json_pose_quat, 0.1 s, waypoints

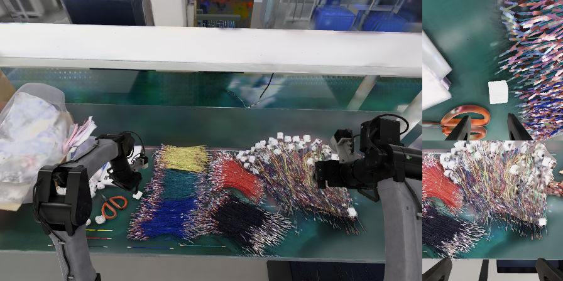R 276 -355 303, 46 -1 -89, -1 -100 1, 92. L 365 292 53, -10 -4 -99, -42 -90 7, 42. Camera -70 -17 820, 68 0 -74, 2 -100 2
{"right": {"position": [0.276, -0.355, 0.303], "rotation": [0.005, 0.971, -0.006, 0.238], "gripper": 0.092}, "left": {"position": [0.365, 0.292, 0.053], "rotation": [0.028, 0.975, -0.217, -0.043], "gripper": 0.042}}

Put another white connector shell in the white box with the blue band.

{"left": {"position": [0.367, 0.285, 0.063], "rotation": [0.041, 0.979, -0.197, -0.011]}}
